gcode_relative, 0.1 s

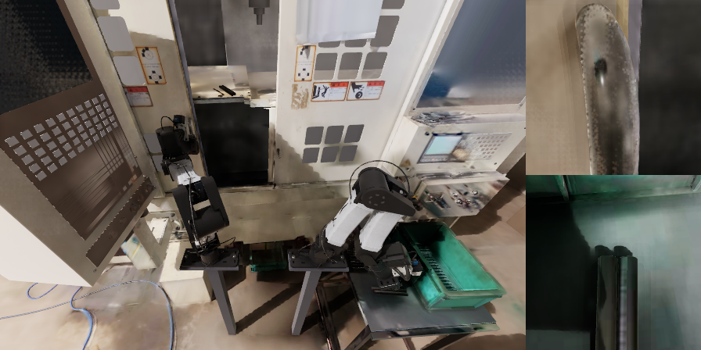R -49 -473 86, -5 -63 -77, -100 8 0, 46. L 344 296 465, 99 -6 -9, -6 -100 0, 12. Camera -408 -1 869, 78 1 -62, 1 -100 0

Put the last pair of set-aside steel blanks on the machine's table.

T1 G91 G1 X0.1 Y1.0 Z-4.2 A0.3 B-0.2 C-0.3 S45.9
T2 G91 G1 X0.0 Y0.0 Z0.0 A0.0 B-0.2 C0.0 S0.0
